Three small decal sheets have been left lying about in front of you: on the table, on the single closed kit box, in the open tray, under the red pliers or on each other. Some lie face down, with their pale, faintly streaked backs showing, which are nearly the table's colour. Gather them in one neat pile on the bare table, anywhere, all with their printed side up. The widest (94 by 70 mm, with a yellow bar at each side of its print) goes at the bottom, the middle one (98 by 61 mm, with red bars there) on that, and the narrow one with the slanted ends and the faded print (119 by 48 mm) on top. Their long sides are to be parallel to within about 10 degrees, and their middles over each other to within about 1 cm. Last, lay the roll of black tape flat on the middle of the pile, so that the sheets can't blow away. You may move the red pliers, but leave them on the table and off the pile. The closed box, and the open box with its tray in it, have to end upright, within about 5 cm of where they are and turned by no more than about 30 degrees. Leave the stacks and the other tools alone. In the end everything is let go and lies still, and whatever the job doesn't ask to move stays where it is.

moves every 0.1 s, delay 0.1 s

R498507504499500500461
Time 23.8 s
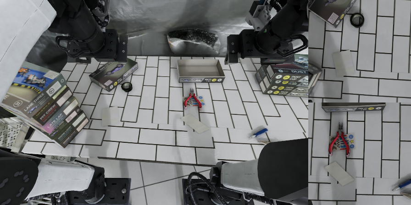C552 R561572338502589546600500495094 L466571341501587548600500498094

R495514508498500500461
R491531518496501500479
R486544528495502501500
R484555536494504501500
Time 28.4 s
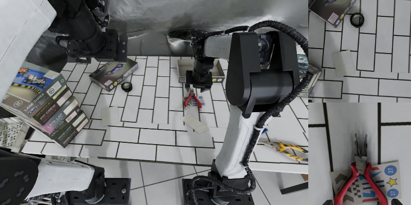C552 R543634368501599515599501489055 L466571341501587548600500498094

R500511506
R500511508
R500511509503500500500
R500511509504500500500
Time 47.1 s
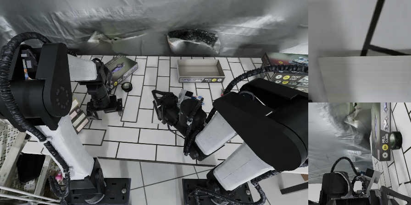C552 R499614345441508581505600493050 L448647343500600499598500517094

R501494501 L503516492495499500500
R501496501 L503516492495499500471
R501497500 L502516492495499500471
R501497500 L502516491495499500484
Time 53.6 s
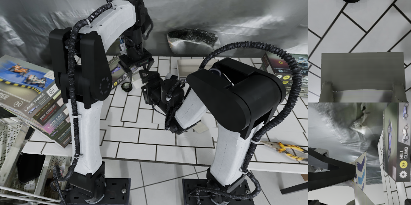C552 R487611365443504582502600496080 L482610366500600499582500557068

R494508504 L503498498
R494508504 L503498499
R494507504 L501498500
R494507504
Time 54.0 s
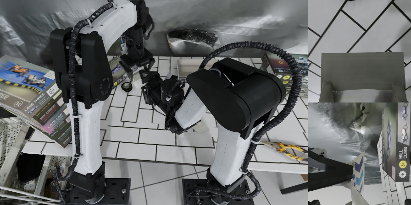C552 R487611365443505582502600496080 L483610366500600499582500557068

R494507504
R494507504
R494507504
R495507503
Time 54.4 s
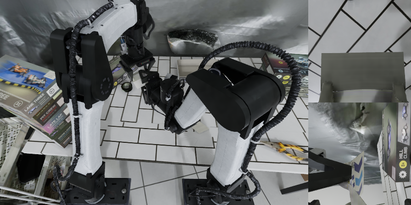C552 R486611365442505582502600496080 L483610366500600499582501557068

R498507502
R500505501
hold
hold
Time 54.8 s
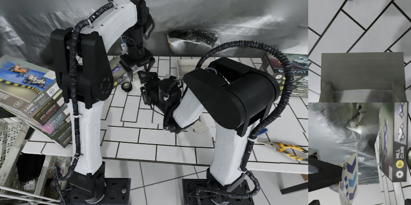C552 R485613366443507582503600494080 L483609366500600499582501557068

hold
R500500500501500500460
R500500500501500500460
R500499500501500500460
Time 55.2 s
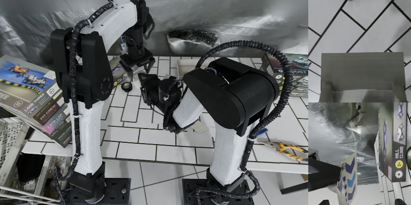C552 R485613366443507582504600494051 L483609366500600499582501557068

R500497500501500501466
R500499500501500500475
R501504499499500499493 L500497499
R501504498 L500496499
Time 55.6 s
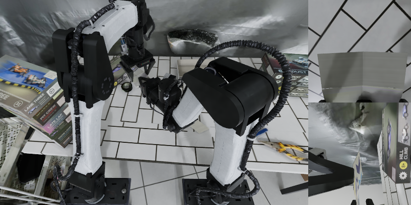C552 R485612366443505582503600496008 L483611366500600498582501557067

R501503498 L500497499
R501502498 L500497499
R501502498 L500497499
R501502498 L500497499
R501502498 L500496500
R501502498 L500497500
R501502498 L500497500
R501502498 L500497500
R501502498 L500497500
R501502498 L500497500
R501502498 L500497499
R501502498 L500497500
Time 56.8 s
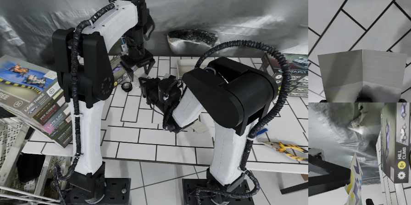C552 R485612366443506582503600495008 L483611366500600498582501557066

R501502499 L500497500
R501502499 L500497499
R501502499 L500497500
R501502499 L500497500
R501501499 L500497500
R501501499 L500497500
L500497500
L500497500
L500497500
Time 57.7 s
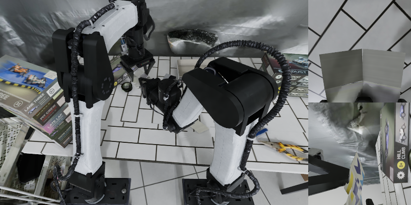C552 R485612366443506582503600495008 L483611366500600498582501557066

L500497500
L500497500
L500497500
R500497500 L500497500
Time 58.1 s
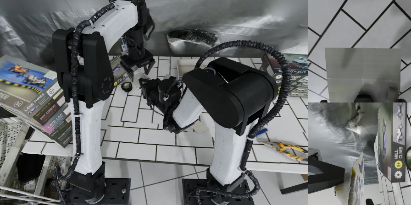C552 R485613366443507582504600494008 L483611366500600498582501557066

R500497500 L500497500
R500497500 L500497500
R500497500 L500497500
R500497500 L500497500
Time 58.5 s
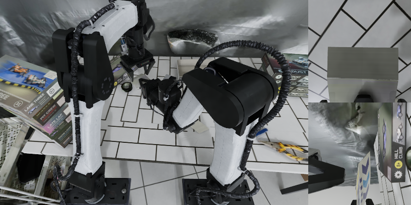C552 R485613366443507582504600494008 L483611366500600498582501557066

R500497500 L500497500
R500498500 L500497500
R500497500
R500498500 L500500500500500500528
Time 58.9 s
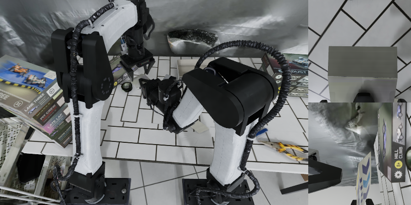C552 R485613366443507582504600494008 L483610366500600498582501557066

R500498500 L500500500500500500528
R500497500 L500500500500500500516
R500497500
R500498500
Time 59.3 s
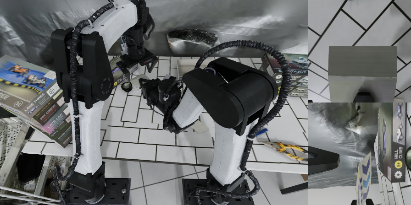C552 R485613366443507582504600494008 L483610366500600499582501557093

R500498500
R500498500 L497499503504502502500
R500498500 L495498507508503504500
R500498499504500494500 L488495517517508510500
R501498499506500487500 L482494528526513515500
R502498497513501469500 L477492529531518518500
R504497496519502453500 L474489527534521519500
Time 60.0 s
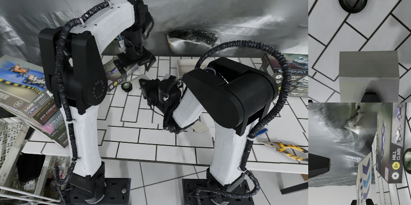C552 R485614366443509582511599497008 L480608366494599511585500552093

R505497494525503440500 L470484511530526513500
R507502495527504431500 L467480497524531508500
R510509497528506426500 L466477483519534505500
R513510500528507424500 L464477476516535504500
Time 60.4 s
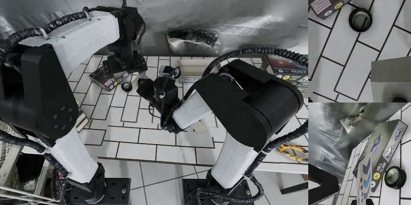C552 R485612363449516585559578521008 L470604361490593534595499530094

R517509504528505423500 L472483476512534503500
R520506507527504423500 L481488479509532502500
R522508511520499422500 L490495490506526502500
R521511514513495420500 L496501496504521502500
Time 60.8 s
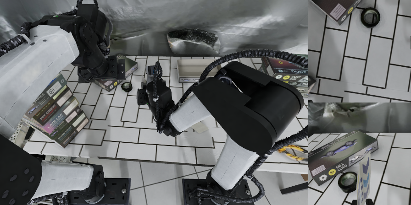C552 R488615363465522591593512533008 L458596349499589546600499505094

R521515518507493419500 L501504502502515501500
R522513522506491420500 L503506506502510501500
R526514522505492420500 L503506507502506500500
R526518521503492419500 L502506507502504500500
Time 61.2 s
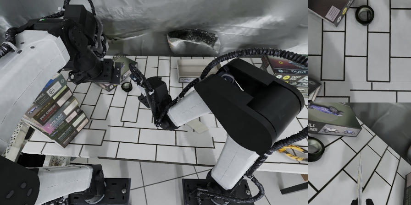C552 R493620366478534591571441539008 L458595347504588547600500492094

R524528519497492427500 L501505508502503500500
R524535518491493436500 L501503509502503500500
R519538509484495458500 L501504509502502500500
R513539499479497475500 L501504509502502500500
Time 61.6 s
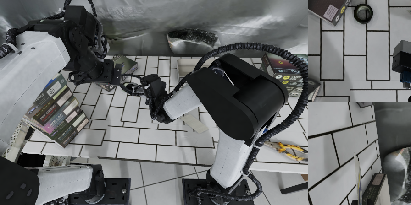C552 R499628371495544590515411544008 L458596346504588547600500491094

R507535489479499488500 L500503509
R504532483481500494500 L501503509
R502529481484500497500 L501504509
R499522481487501500500 L500504509
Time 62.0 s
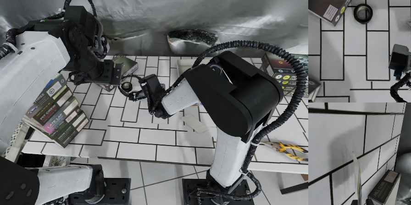C552 R502636368502558581499419558008 L458596346504588547600500491094

R499516485490502502500 L500503509
R497512488492501502500 L501503509
R497508491494501503500 L501503509
R497506494496501503500 L501504509
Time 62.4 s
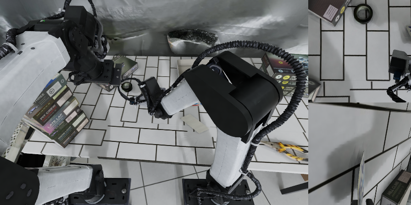C552 R503640365503564577498423564008 L458596346504588547600500491094

R497504495497501503500 L501504509
R497503496498501503500 L501503509
R497503496498501503500 L500504509
R497503496498501502500 L500503509
R497503496498501502500 L501504509
R497503496498501502500 L501503509
R498503496498502502500 L501504509
R498503497498502502500 L501503509
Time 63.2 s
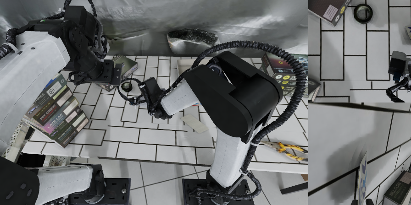C552 R502640364502565576498424565008 L458596346504588547600500491094

R499503497498502502500 L501503509
R500502498498501502500 L500504509
R500502498 L500503509
R500502498 L501503509
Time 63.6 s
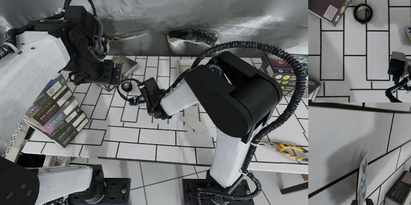C552 R502641364502565576499424565008 L458596346504588547600500491094

R500502498 L501504509
R500502498 L501503509
R500501499 L501504509
L500503509
L501504509
L501503509
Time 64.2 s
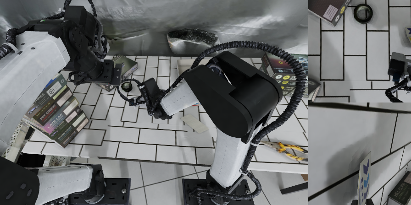C552 R502641363502566575500425566008 L458596346504588547600500491094

L500504509
L501504509
R499498501 L501503509
R499498501 L501504509
R499498501 L500503509
R499498502501501500532 L500504509
R500498501501501500532 L501504509
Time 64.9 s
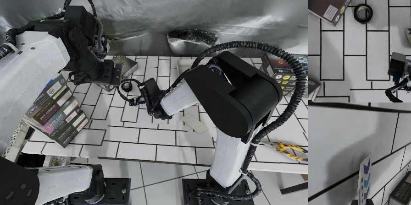C552 R502642363502567574500426567014 L458596346504588547600500491094

R500498502501500500519 L501504509
R500498502 L500504509
R499498502 L500504509
R499498501 L501504509
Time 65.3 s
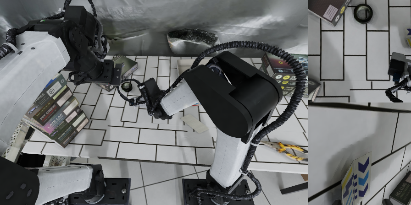C552 R502642363502567574501426567039 L458596346504588547600500491094

R499497497499501501500 L501503509
R499497493498503502500 L501504509
R499494482494506506500 L501503509
R497490473491508509500 L500504509
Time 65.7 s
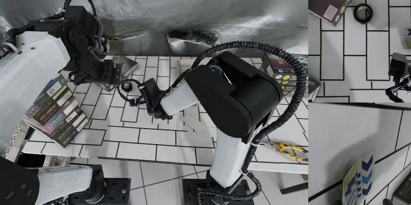C552 R502642361503569573502427569040 L458596346504588547600500491094

R497480471488515515500 L500504509
R498476473486520519500 L501504509
R504470483485528524500 L501503509
R510466490485534527500 L501503509
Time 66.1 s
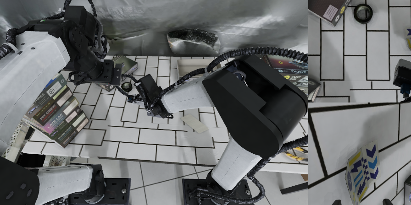C552 R501636354502576565522436574040 L458596346504588547600500491094

R518476493490540524500 L500503509
R524487495495546520500 L501503509
R528499494498549516500 L501503509
R532500498501551513500 L501504509
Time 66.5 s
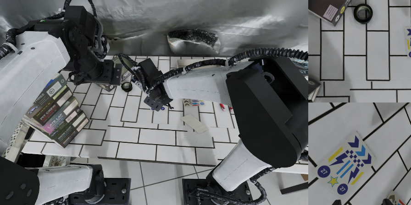C552 R504628354504582558563453562040 L458596346504588547600500491094

R535500504504553511500 L501503509
R539503507505554510500 L500503509
R541506507504554509500 L501504509
R542506505504554509500 L501504509
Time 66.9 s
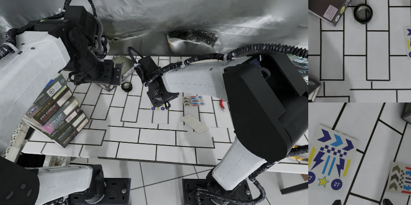C552 R511627355519583553591465523040 L458596346504588547600500491094

R541504505505554508500 L501503509
R540504503505553508500 L501503509
R540505502504553507500 L501503509
R541506500503553507500 L500504509
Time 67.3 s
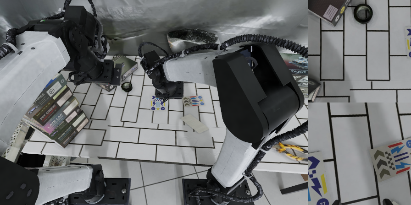C552 R520627358532585543594479472040 L458596346504588547600500491094

R541506499502552507500 L500503509
R540506497501552507500 L501503509
R536508494500551509500 L500503509
R532510493499550510500 L500503509
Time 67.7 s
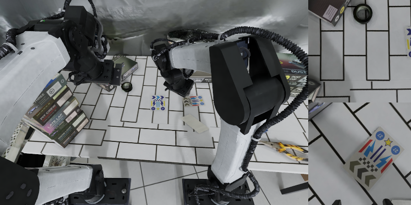C552 R532627362540587529569493428040 L458596346505588547600500490094

R528512490498549510500 L500503509
R524513489498548510500 L500504509
R521519489496538507500 L500503509
R520526488495528505500 L500504508
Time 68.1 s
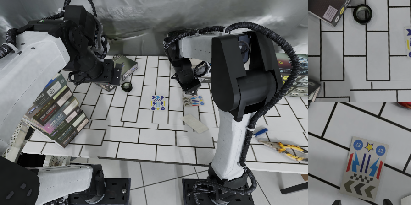C552 R540628364537592515527504404040 L458595347505588547600500490094

R514527488494517502500 L501504508
R508525489493510500500 L500504508
R504521490493505499500 L500504507
R504519490493502498500 L500504507
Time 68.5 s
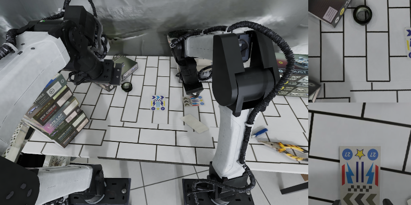C552 R543632363535593508508506400040 L458595347505588547599500490094

R504516491493501498500 L500504507
R505514491494500497500 L500504507
R505514491494500497500 L500504507
R505514491493500497500 L500504507
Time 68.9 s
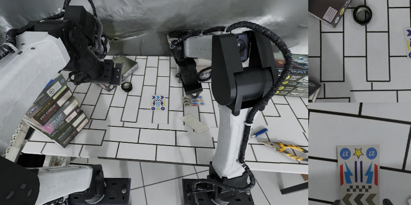C552 R543632363534594507506506400040 L458595347505588547599500490094

R505514491494500497500 L500503506
R505514492494500497500 L501503505
R505514492494500497500 L501503504
R505513492493499497500 L501503502
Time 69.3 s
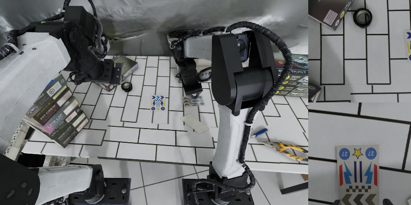C552 R543632363534594507506506400040 L458596348505587549599500490094

R505513492493499497500 L500503502
R505513492493499497500 L500503501
R505513492493499497500 L500503501
R505513492493499497500 L500503501
R505513492493499497500 L500503501
R505511492494499497500 L500503501
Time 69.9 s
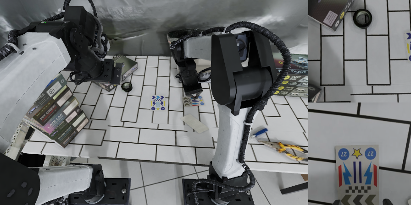C552 R543634363534594506505504400040 L458596348505587549599500489094

R505506493496499498500 L500503501
R504502494497499498500
R504501495498499498500
R504501495
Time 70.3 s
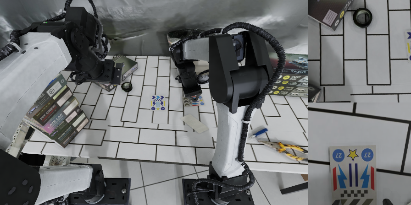C552 R543636362535594504505502400040 L458596349505588548599500489094

R504501495498499498500
R504500496
R504500497
R504500497
R504500497
R504503499499499498540
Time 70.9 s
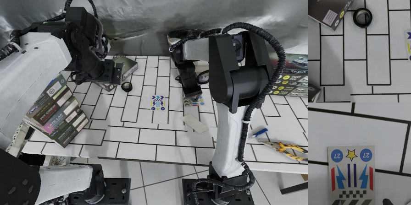C552 R543636361535594503505502400040 L458596349505588548599500489094

R504506501499499498540
R504509503499499498533
R503511505500499498513
R503511507501498498507
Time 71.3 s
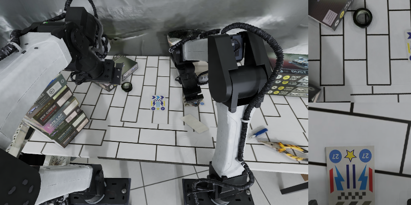C552 R543637361535594502505500400088 L458596349505588548599500489094

R503510508
R503510508
R504511508
R504510507
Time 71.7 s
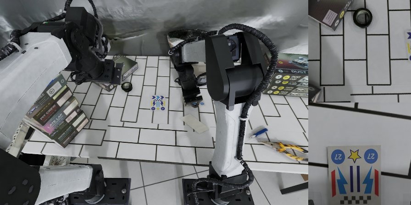C552 R543640363535594503506501400091 L458596349505588548599500489094

R504509507502498498500
R503509508502498498500
R503511508502498498500
R504511507
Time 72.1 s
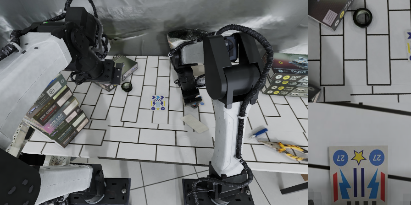C552 R543643364535594504507501400091 L458596349505588548599500489094

R504510505
R504508503
R505508501500499498500
R505509499499499498500
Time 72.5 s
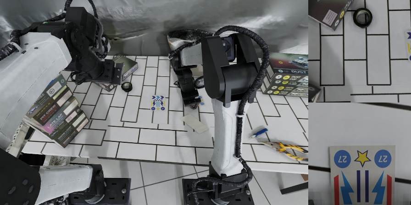C552 R543645365535594504507502400091 L458596349505588548599500489094

R505511498498499498500
R505513496497499497500
R505516495496499497500
R506518494496499497500
R506521492495499497500
R506523491494499497500
R506526490493499497500
R506526489493499497500
R506526489493499497500
R506526489493499497500
R506526489493499497500
R506526489493499497500
R506526489493499497500
R506526489493499497500
R506526489493499497500
R506526489493499497500
R506526489493499498462
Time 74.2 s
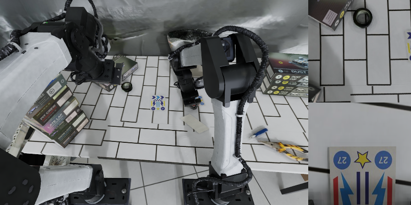C552 R543646365536593504507502400091 L458596349505588548599500489094

R506526489493500498462
R505526489493500498480
R505525489493500499495
R505525489493500499495
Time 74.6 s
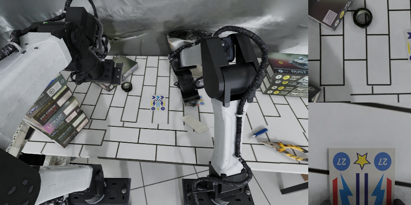C552 R544646365537593504508502400059 L458596349505588548599500489094

R504525489493500499495
R504525489493500499505
R504525489493500499500
R505525489493500499500
R504525489493500499500
R504525489493500499500
R505525489493500499500
R505525489493500499500
R504525489493500499500
R503517492494500499500 L500500492
R502509495496500499500 L500500485
R500486497497496500500 L499499473
R498463500498492500500 L499493463
R486455497498479500500 L500491465
